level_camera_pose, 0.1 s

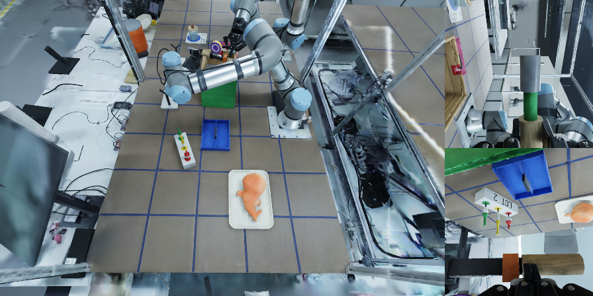R 63 644 912, -29 53 -80, 94 0 -34, 0. L -99 658 942, 35 2 94, 0 -100 2, 24. Camera 1014, 3 87 48, 100 -3 0
R516661478471553420594500466000 L475665485535502594500400502024

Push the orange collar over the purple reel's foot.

R515661479471553420594500466000 L475665485535502594500400502000
